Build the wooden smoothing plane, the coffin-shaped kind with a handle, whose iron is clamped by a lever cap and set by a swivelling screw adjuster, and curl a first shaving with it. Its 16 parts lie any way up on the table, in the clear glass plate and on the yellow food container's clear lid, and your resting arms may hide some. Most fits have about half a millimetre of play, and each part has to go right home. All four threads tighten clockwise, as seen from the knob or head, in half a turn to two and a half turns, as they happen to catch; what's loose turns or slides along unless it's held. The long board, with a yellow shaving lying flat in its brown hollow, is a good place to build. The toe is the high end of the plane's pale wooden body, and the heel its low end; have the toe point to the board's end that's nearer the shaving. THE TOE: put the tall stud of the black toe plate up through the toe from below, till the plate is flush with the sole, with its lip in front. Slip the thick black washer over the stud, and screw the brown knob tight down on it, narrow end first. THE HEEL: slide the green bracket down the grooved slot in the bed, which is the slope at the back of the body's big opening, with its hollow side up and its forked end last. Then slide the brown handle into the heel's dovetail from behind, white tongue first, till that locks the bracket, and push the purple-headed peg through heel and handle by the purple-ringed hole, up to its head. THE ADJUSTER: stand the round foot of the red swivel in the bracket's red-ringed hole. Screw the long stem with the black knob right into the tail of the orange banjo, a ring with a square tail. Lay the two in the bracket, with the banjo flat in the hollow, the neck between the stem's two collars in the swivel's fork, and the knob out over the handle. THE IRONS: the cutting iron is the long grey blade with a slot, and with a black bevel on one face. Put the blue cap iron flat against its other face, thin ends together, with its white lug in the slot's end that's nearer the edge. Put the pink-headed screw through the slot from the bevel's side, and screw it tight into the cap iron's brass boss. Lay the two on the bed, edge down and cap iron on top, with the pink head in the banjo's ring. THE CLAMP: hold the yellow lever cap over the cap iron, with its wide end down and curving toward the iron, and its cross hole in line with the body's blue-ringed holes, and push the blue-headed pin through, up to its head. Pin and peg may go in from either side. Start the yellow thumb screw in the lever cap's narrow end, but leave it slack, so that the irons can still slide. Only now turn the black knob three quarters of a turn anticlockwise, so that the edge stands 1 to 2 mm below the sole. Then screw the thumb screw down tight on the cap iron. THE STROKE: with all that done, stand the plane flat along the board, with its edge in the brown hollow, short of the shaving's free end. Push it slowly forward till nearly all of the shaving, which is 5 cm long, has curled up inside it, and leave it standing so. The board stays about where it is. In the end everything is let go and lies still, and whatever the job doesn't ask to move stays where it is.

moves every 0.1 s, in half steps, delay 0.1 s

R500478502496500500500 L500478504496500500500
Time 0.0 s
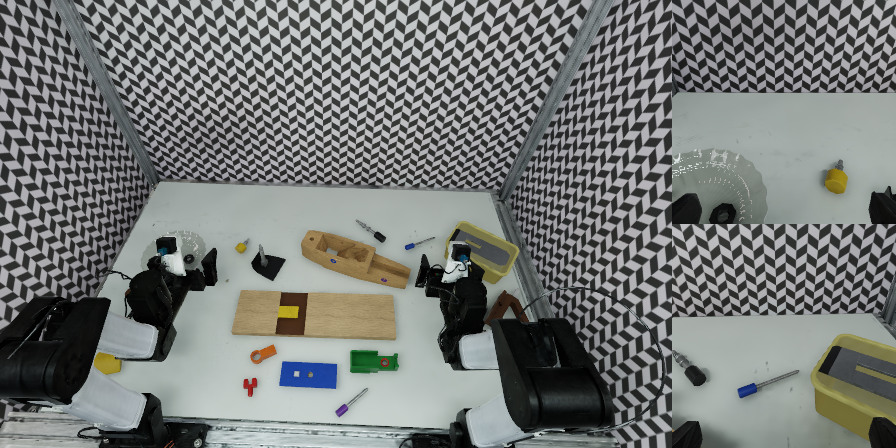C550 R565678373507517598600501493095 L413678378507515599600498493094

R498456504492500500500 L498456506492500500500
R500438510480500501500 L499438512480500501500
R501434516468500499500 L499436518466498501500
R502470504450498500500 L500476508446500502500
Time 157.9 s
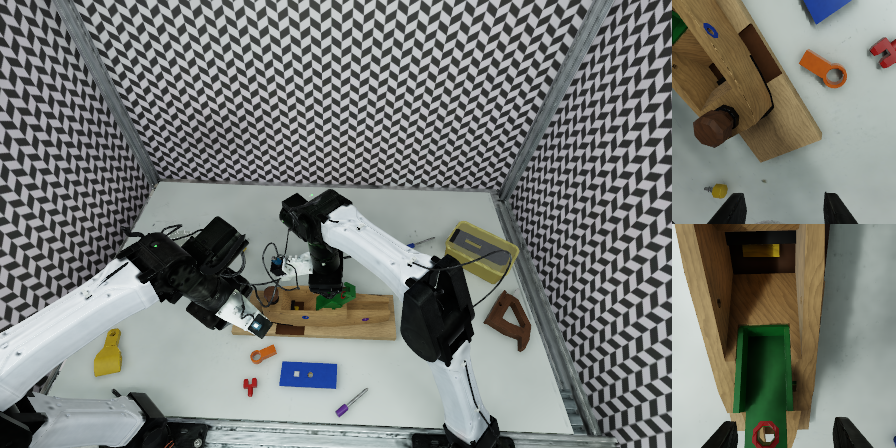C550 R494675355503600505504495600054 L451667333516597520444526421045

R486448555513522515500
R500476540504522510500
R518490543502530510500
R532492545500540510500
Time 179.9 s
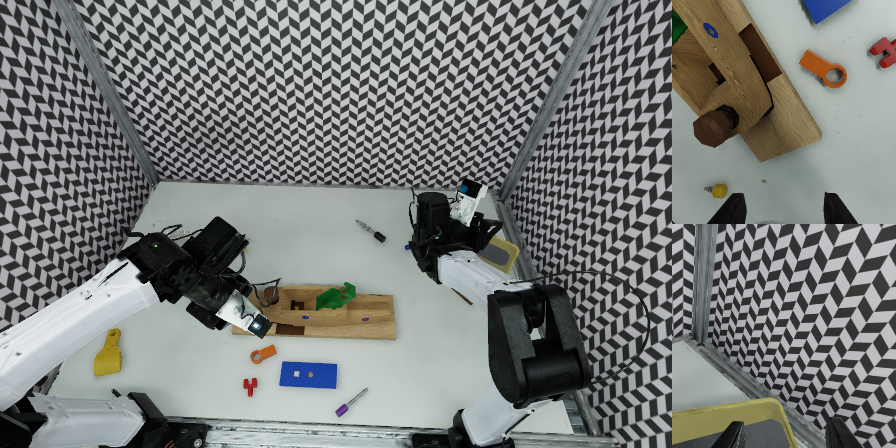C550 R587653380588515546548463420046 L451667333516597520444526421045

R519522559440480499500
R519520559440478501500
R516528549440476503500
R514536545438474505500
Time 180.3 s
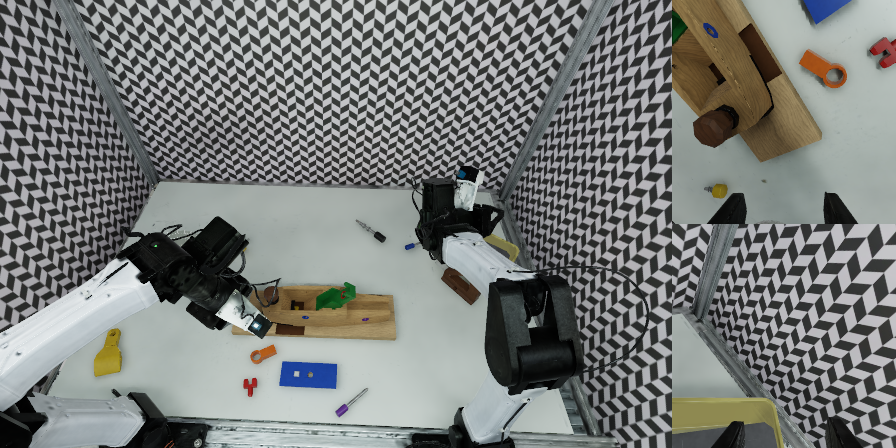C550 R590653388584525547553445435046 L451667333516597520444526421045

R512542538438472507500
R511542534440472509500
R509544526442470511500
R507544522442470513500
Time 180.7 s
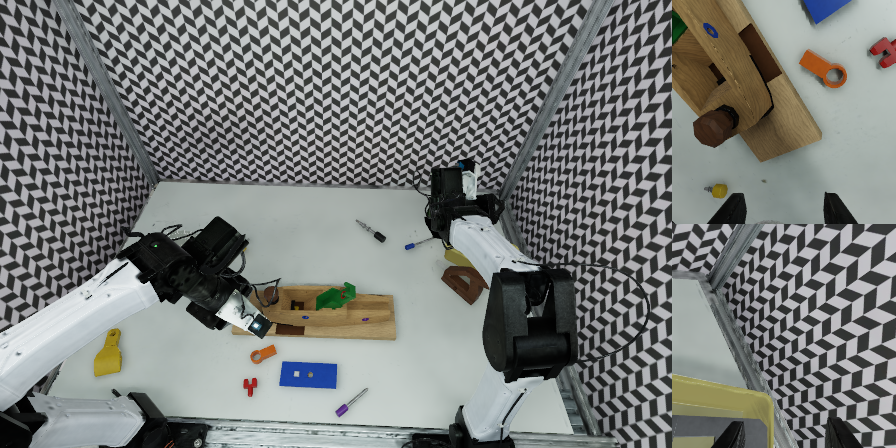C550 R592656392578540548560433457046 L451667333516597520444526421045

R505546514443470515500
R503546512445468516500
R500548504445468518500
R498548498445468520500
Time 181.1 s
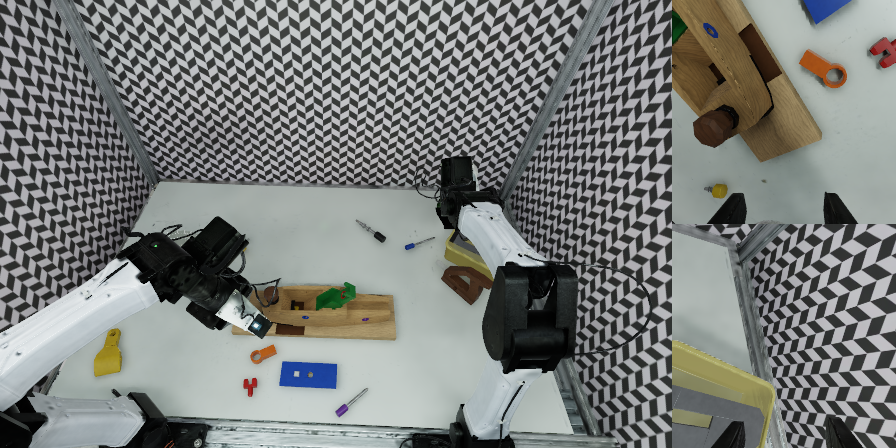C550 R593659393570556546568429482046 L451667333516597520444526421045

R496546492447468522500
R491546486447468524500
R489546480449468526500
R487544477449468528500
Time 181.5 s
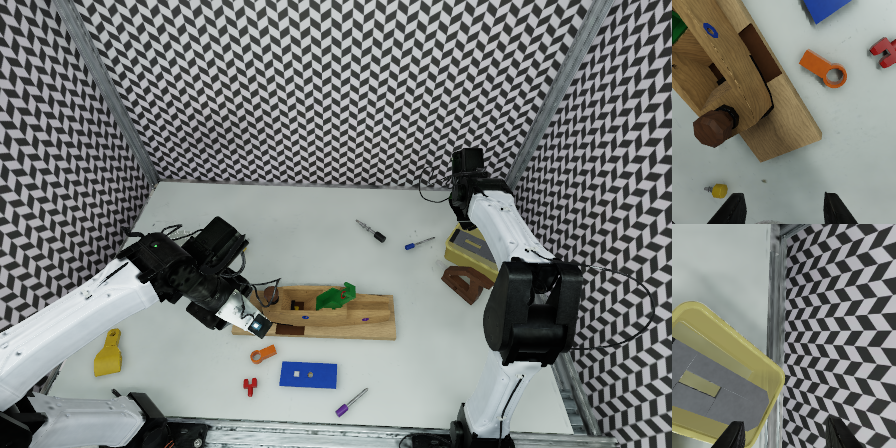C550 R593662391558571540576435506046 L451667333516597520444526421045

R483544469451466530500
R480542465451466532500
R476540459453468534500
R474536457456468538500
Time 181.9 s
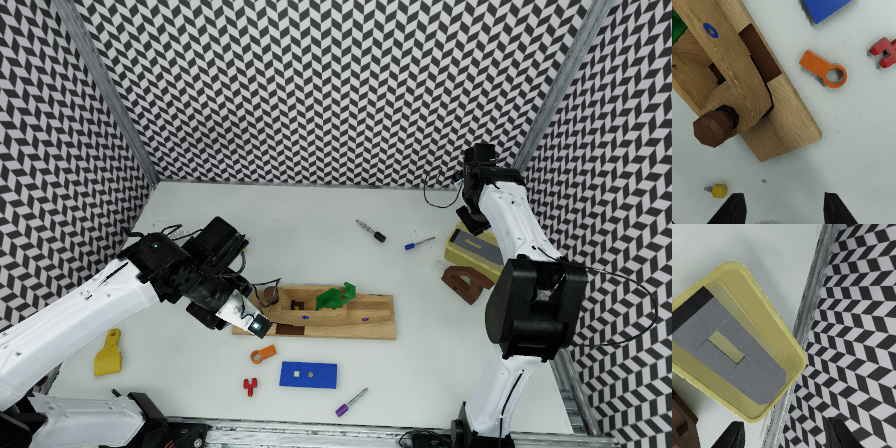C550 R591665387544584531581448528046 L451667333516597520444526421045

R470534451456468540500
R468532445456470542500
R463530442458470544500
R459530438460470546500
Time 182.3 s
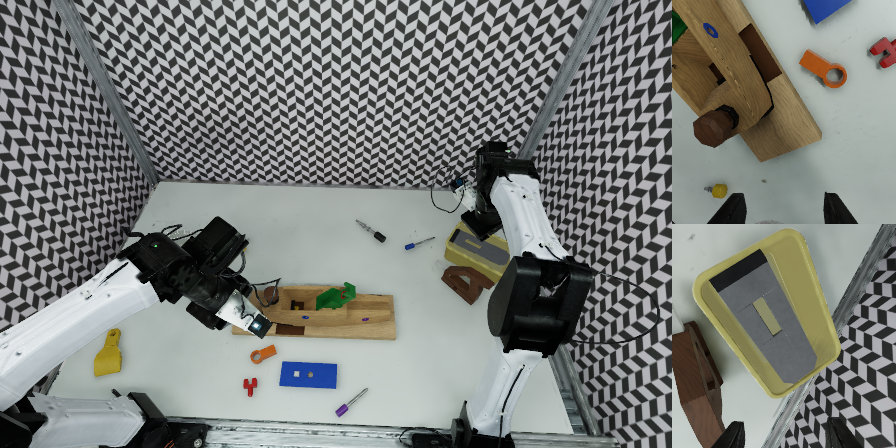C550 R589667380527594519583467545046 L451667333516597520444526421045

R459538440462474546500
R462544446468478541500
R464546456474482537500
R468542465477486531500
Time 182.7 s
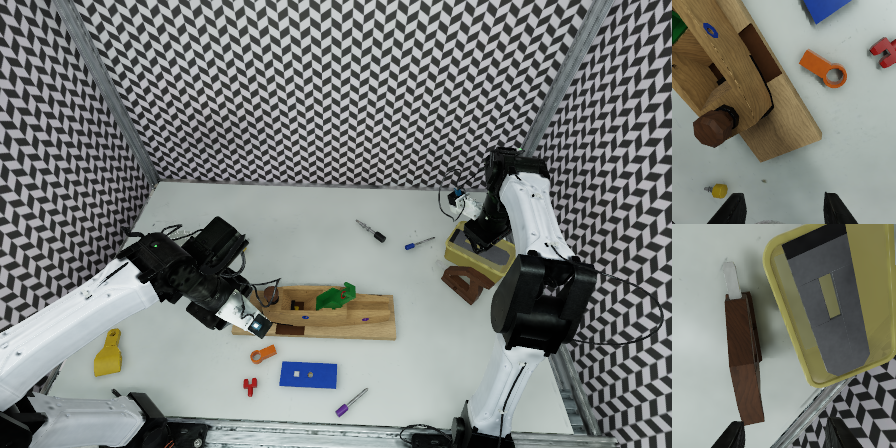C550 R585670373511599508582487556046 L451667333516597520444526421045

R477542475483490523500
R483540483487492519500
R487542487489494515500
R492538490493496514500
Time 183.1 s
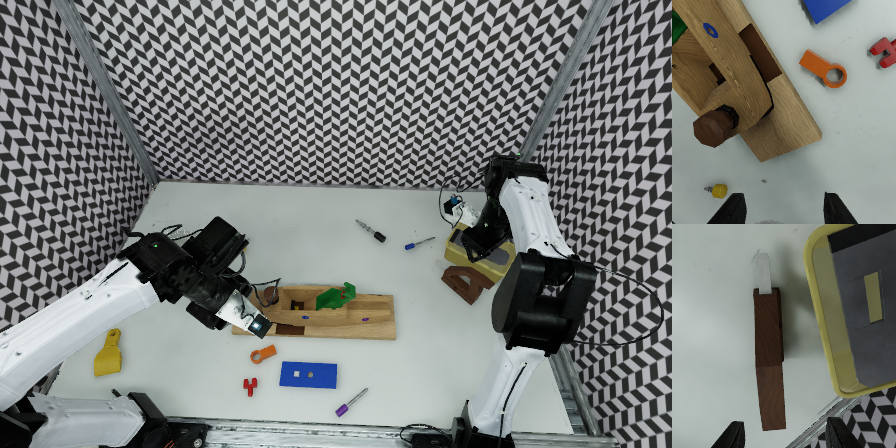C550 R583674369505600502581495559046 L451667333516597520444526421045

R494534496495498512500
R494532496495498512500
R494528498496498510500
R494524498496498510500
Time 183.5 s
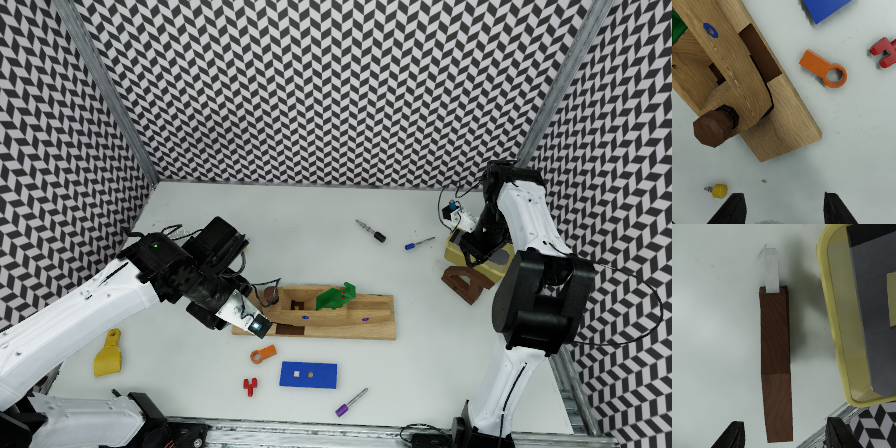C550 R582677369504600501581496559046 L451667333516597520444526421045

R494520498496498510500
R494514500496498510500
R494512498496498510500
R494512496496498510500
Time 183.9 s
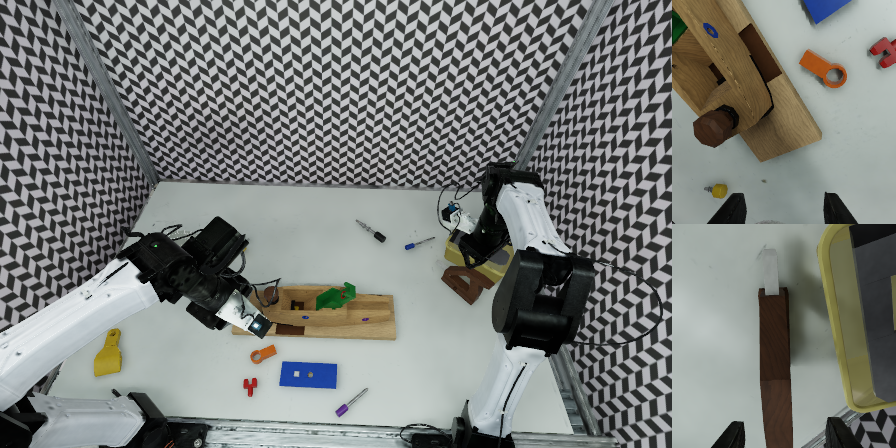C550 R582678369503600502581496559046 L451667333516597520444526421045

R494512496496498508500
R496512498496498506500
R496512498496498504500
R498508498
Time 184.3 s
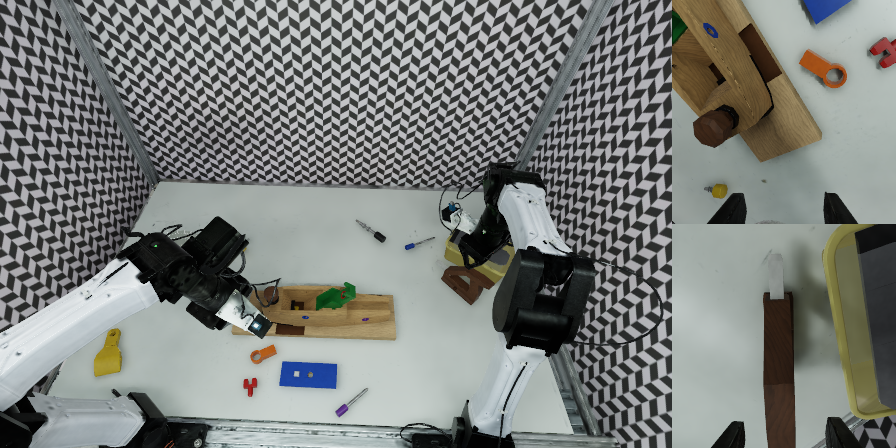C550 R582679369500600501580499560046 L451667333516597520444526421045

hold
hold
hold
R500514496
R500528496500498500500
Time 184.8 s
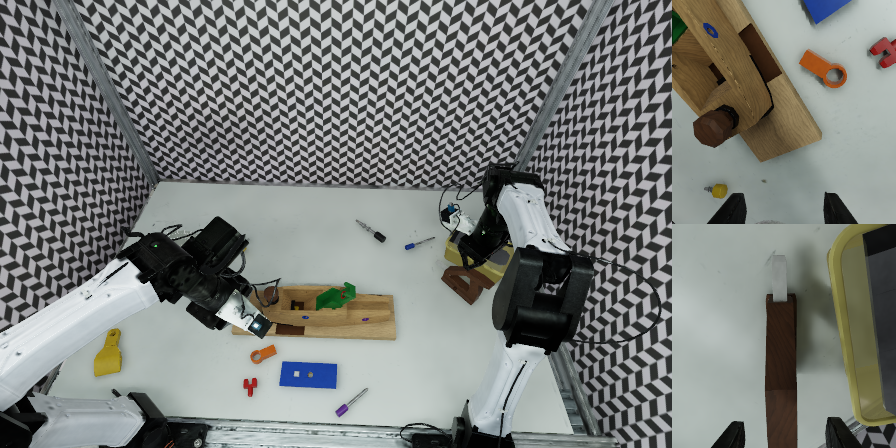C550 R581681369499600500580500560046 L451667333516597520444526421045

R500526498
R500514506
R503508512508498498500
R500510510506498500500
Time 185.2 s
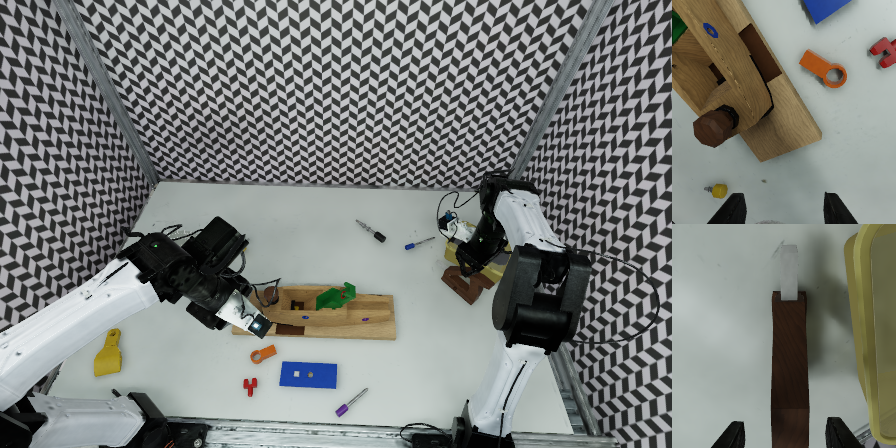C550 R581686367499600498579502561046 L451667333516597520444526421045

R500512508
R500504508
R500506508
R502508506
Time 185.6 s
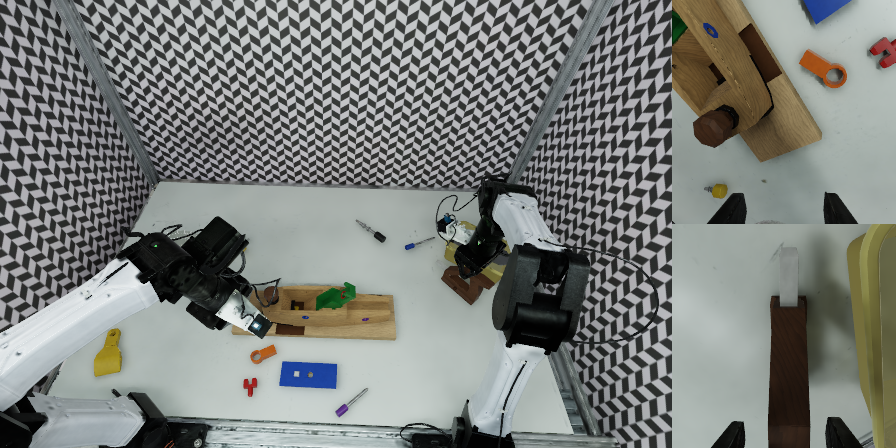C550 R581688368499600499579502561046 L451667333516597520444526421045

R502508506
R500510504
R500510506
R500510506
